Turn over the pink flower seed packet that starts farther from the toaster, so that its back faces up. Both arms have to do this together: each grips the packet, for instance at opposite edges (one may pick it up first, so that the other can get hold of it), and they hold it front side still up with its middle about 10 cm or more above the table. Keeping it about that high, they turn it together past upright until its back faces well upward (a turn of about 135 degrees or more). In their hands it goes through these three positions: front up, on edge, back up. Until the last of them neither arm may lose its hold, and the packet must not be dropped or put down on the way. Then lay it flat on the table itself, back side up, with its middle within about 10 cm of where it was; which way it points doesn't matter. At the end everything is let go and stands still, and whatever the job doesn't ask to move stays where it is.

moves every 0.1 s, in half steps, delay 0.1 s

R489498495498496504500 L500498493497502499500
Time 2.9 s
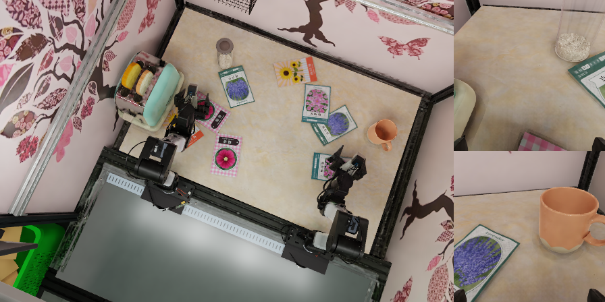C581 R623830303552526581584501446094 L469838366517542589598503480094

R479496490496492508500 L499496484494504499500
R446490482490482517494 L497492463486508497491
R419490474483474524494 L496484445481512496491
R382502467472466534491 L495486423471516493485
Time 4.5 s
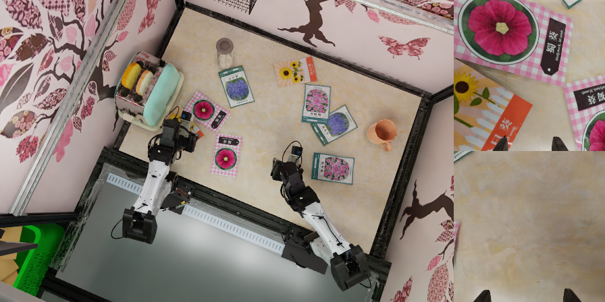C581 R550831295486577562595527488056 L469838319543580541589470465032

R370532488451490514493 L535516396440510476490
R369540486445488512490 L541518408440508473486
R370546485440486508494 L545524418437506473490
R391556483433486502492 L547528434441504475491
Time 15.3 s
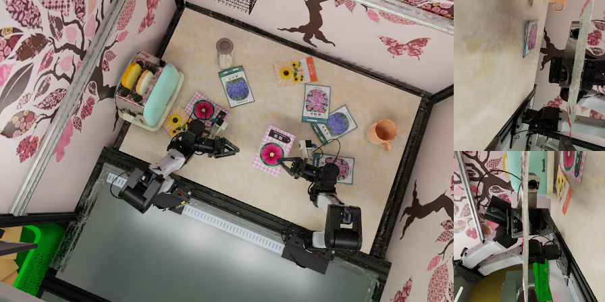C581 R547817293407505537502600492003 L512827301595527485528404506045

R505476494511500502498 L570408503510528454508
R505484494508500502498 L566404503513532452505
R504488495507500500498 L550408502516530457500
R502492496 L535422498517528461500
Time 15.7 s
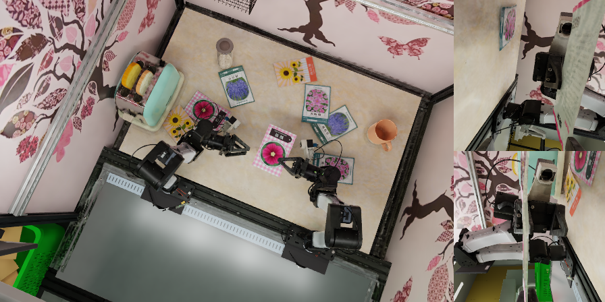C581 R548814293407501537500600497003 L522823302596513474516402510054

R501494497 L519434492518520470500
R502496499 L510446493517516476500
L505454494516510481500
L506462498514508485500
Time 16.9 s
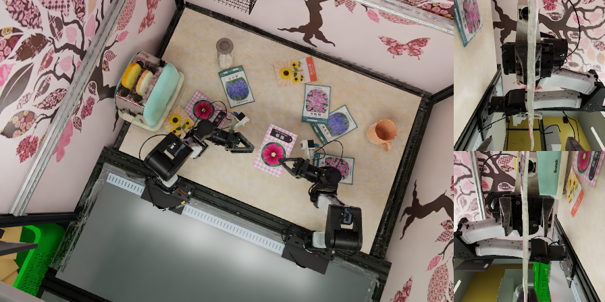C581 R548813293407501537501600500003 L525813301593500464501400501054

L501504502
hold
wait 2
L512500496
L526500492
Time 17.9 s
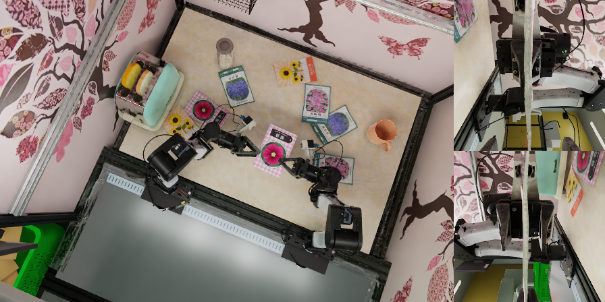C581 R548813293407501537501600499003 L532813297592500460500400501044

L523510508499490503462
L511512509499492503473
L506508508499494503491
L504506509501494502500
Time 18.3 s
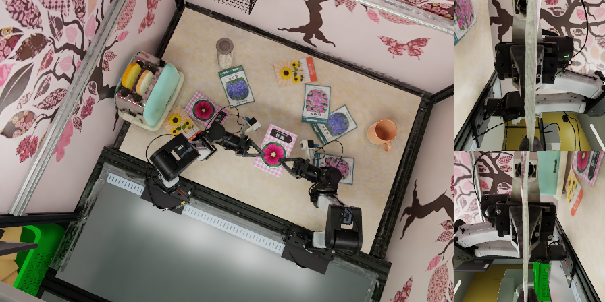C581 R548813293407501537501600499003 L535813296592500461501400502003

R498500501506500498498 L504506509507494500500
R498500501511500495498 L504506509510494498500
R500500500526500489498 L504506509528494491498
R497500499540500484498 L504506509541494486498
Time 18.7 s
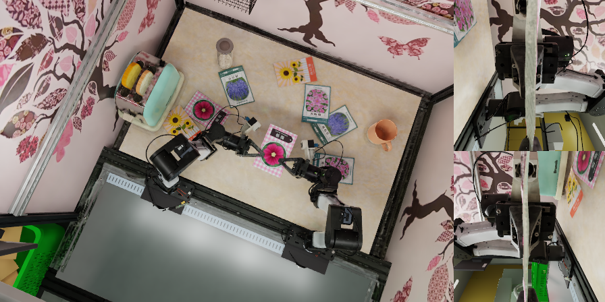C581 R548813293407501537502600502003 L535813296592500461499400498003

R497500499567500473498 L504506509568494475498
R497500499588500466498 L504506509590494465498
R497500499613498456498 L504504509613494456498
R499500498630498449498 L504504509629494447498
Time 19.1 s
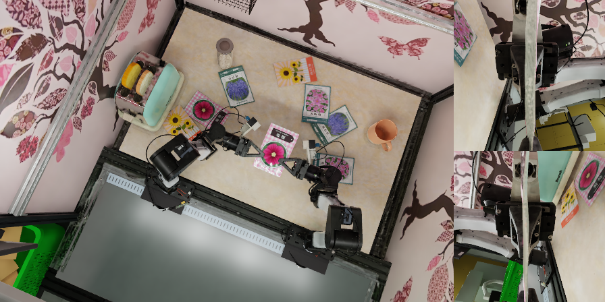C581 R548813293407501537514594532003 L535814296592501461487406468003

R497500499643498443498 L504502509642494441498
R497500499650500440498 L504500509649494438498
R497500499655500439498 L503496508653494436498
R496500498656498438498 L503494508655494436498
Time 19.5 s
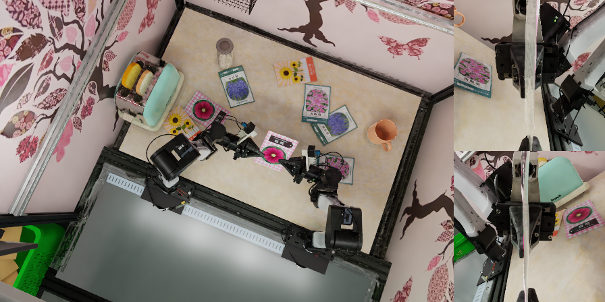C581 R548813293407501538532557576003 L535815296592501461469442424003

R496500498658498437498 L502494506657496435498
R496502498658498437498 L502492506659496434498
R496502498658500437498 L501492504659498434498
R496504498657500435498 L499490503657498435498
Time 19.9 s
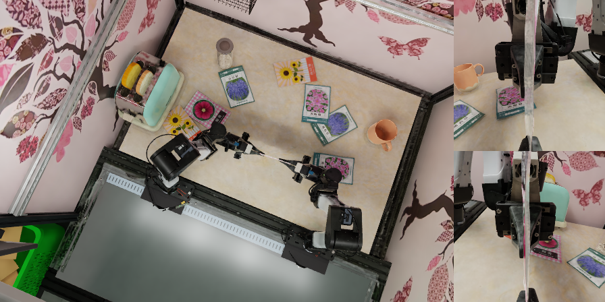C581 R548812292407500538536471588003 L536815298593501463464528411003

R496504498648500439498 L500492500649500438498
R499506498640500442498 L499492498640500442498
R497508499620500451498 L499494498621500450498
R497508499604500457498 L498494497604502457498
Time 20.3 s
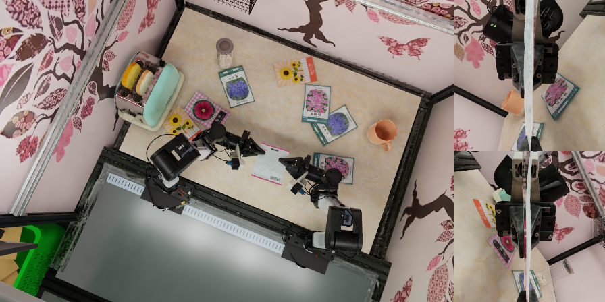C581 R548812292407500537518412544003 L536814298593501464482587455003

R497510499578500468498 L498496497579502470498
R498510501559500476498 L497498495559502476499
R498510501536502485498 L497498495535502488499
R498510501519500492498 L497500495520502494499
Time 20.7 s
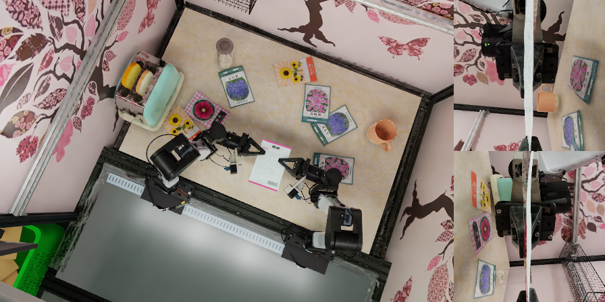C581 R548812291407499537504400508003 L536813299593500464496599491003

R498510501507502495498 L497500495508502497499
R498510501 L497500495
R498510501 L497502495
R498510501 L497502495
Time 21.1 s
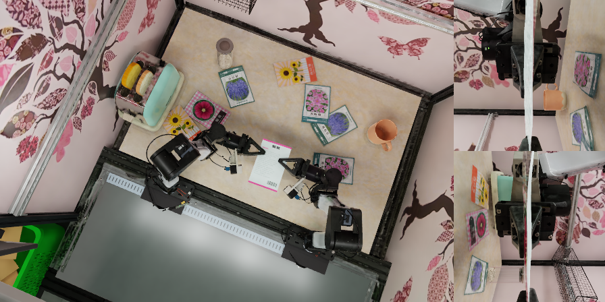C581 R548812291407499537500400499003 L536813299593500464500600500003

R498510501 L497502495
R499510503 L497502495
R499510503 L497502495
R499510503 L497502495
R499510503 L497502495
R501508502 L497502495
R501508502 L497500495
R502506503 L498500497
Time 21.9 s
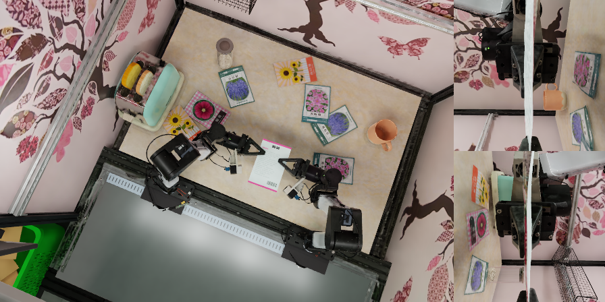C581 R548812291407499537500400499003 L536813299593500464500600500003

R502506503 L498498497
R502506503
R502504503
R502504503 L499498496
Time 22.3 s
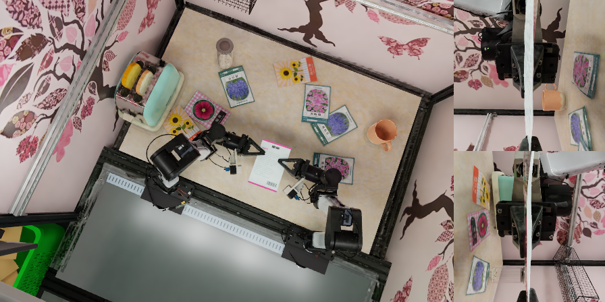C581 R547813291407500537500400500003 L536814298593501464499600499003

R501504504 L501496497
R499502503 L499496498
L499496498500502500523
R502502503 L501496497500502500523
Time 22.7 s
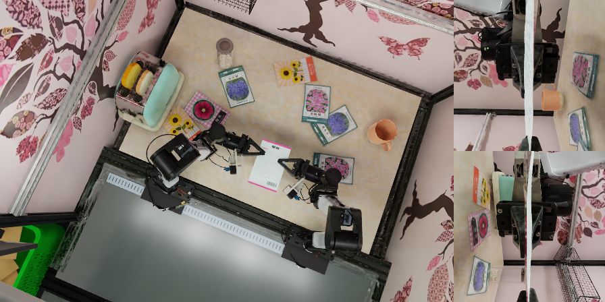C581 R547813291407500537500400500003 L536814298593501464498600498005

L500496500503500498516
R498492494503494501498 L503498508506496498500
R495488489506492501498 L504500509506494498500
R495488489506492501498 L504500509506494498500
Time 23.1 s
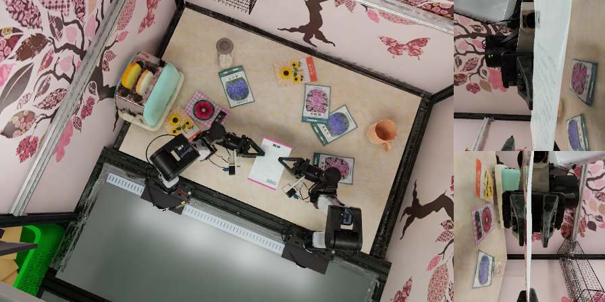C581 R548815293409501541500400502003 L535813297592501461498600496024

R500488490504492502498 L493500515506494498518
R506490488503494501498 L481502518504496499518
R516500489499498496498 L458504524501496502520
R527508486497502492498 L437508529499496503511
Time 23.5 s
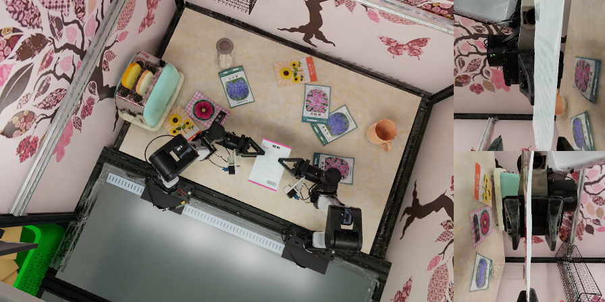C581 R548814292408501539500400501003 L534812298593500462500600499044

R516528491493504486498 L429500525498500501506
R498550497488506479498 L433490519
R451580517482510474498 L448476509498506501500
R414594540480514468498 L460468501497506502500
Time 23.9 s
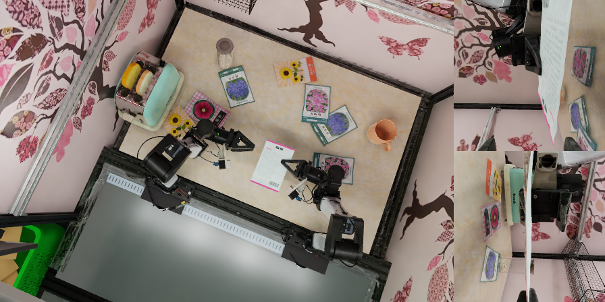C581 R550818291409508541493400504003 L525811304594500465500600500052

R369600564482516464498 L473476497493506505500
R355600589483524461498 L483490500490504507500
R366582595488530462498 L491508504487502509500
R385566594491534465498 L495510506488500508500
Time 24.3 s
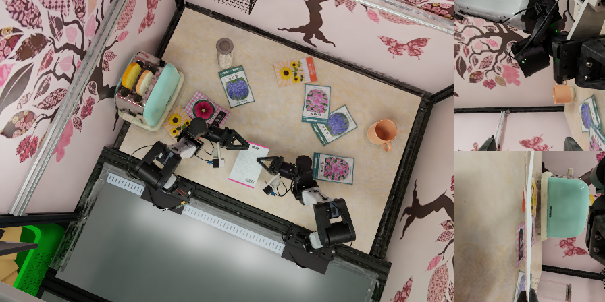C581 R526834296412529538476404516003 L521805303593499463503600503052

R429550576489534471498 L497508507490500507500
R458546556488530476498 L498506508492498506500
R487538534487524482498 L498506508493498505500
R498530521491516487498 L498504508493498505500
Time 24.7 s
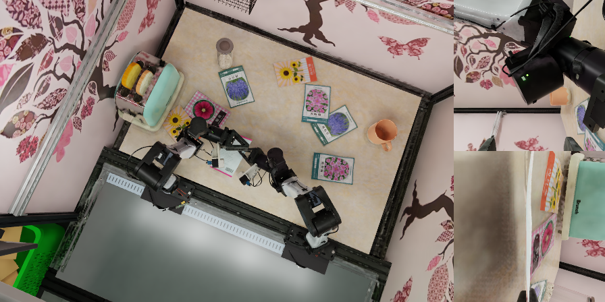C581 R512841305421541546465409521003 L520805303592500462501600501052

R500516514494510492498 L498504508
R500510510495506496498 L501502504
R497508507495504496514
R495506506494504499510
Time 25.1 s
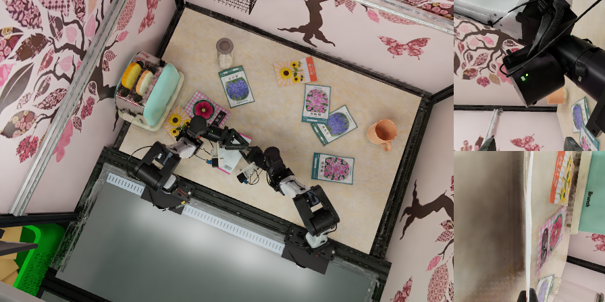C581 R512844308426546549462411525004 L520806304593500463499600499052

R495508503492502496522
R493506505494500495513
R497510502492500491517
R501518497491500487510
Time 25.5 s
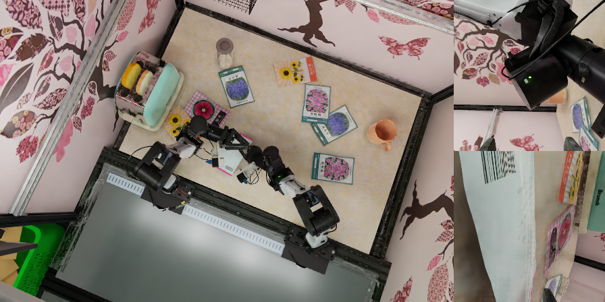C581 R513846307428550548459413529028 L520806304593500463499600498052

R510520490490498485505
R516516484491498484500
R525506480494498487500
R535496476496498491500
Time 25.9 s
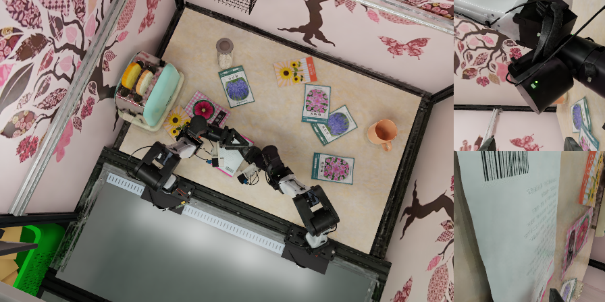C581 R515850306432557545454418534035 L520806304593500463499600498052

R542482469494498487500
R546468468490498485500
R539444473489498484500
R535428476486498480500
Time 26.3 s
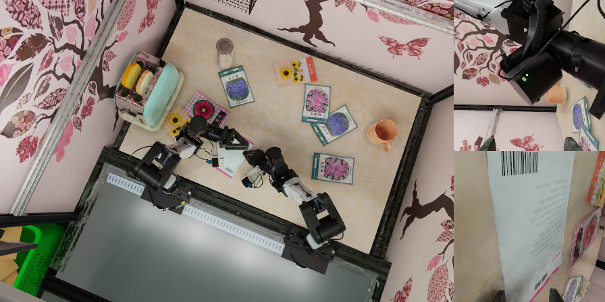C581 R520847301435563543449423537035 L520806304593500463499600498052

R524432486487498482500
R519440492489500484500
R516470489488500486500
R515490487490500490500
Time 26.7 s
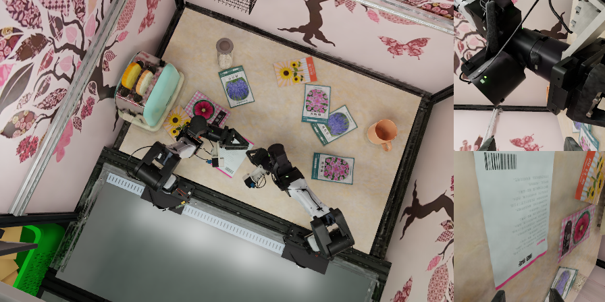C581 R523837300440569540443428540035 L520806304593500463499600498052

R509494492495500493500
R504486499
R501480504
R499478506
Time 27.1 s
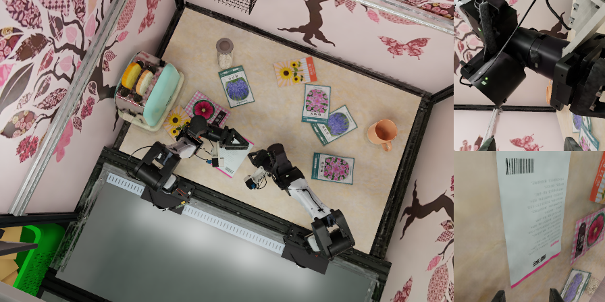C581 R524839298443574536440433544035 L520806304593500463499600498052

R497476507507498503500
R496480508505498504500
R497488507
R499496503
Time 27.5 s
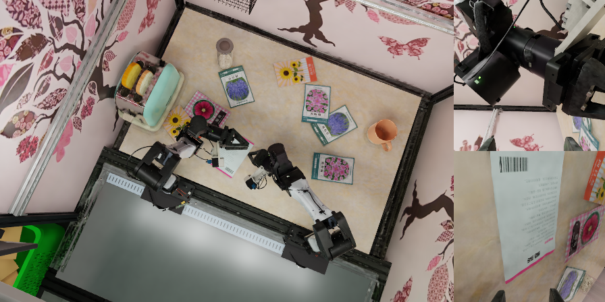C581 R524836298443573538440431542035 L520806304593500463499600498052

hold
hold
hold
hold
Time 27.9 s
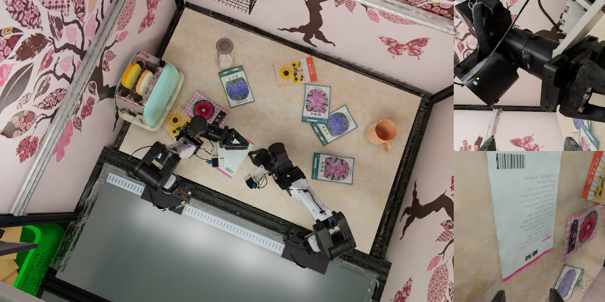C581 R524836299443573538440431542035 L520806304593500463499600498052

hold
hold
hold
hold
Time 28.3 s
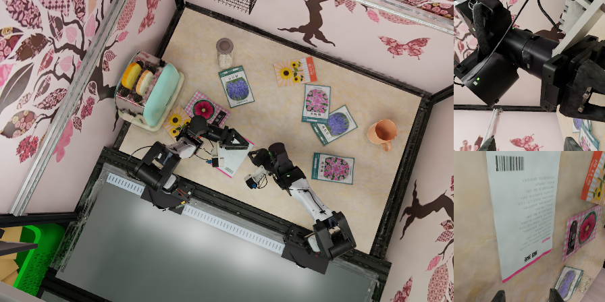C581 R524836299442572537441431541035 L520806304593500463499600498052

hold
hold
hold
hold
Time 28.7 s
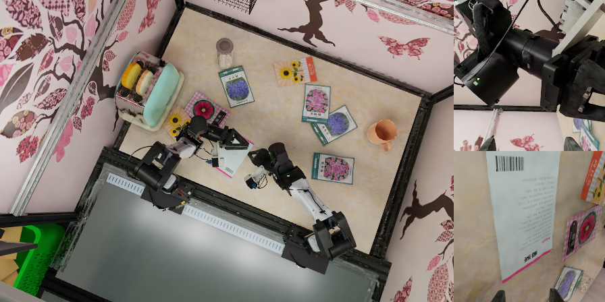C581 R524836299442572537441431541035 L520806304593500463499600498052

hold
hold
hold
hold
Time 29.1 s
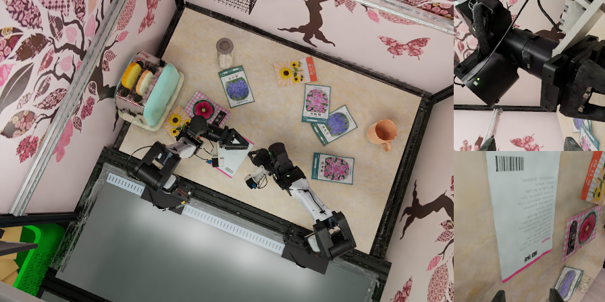C581 R524836299442572537441431541035 L520806304593500463499600498052

hold
hold
hold
hold
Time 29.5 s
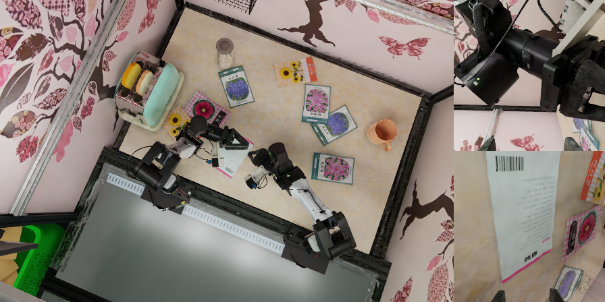C581 R524836299442572537441431541035 L520806304593500463499600498052

done
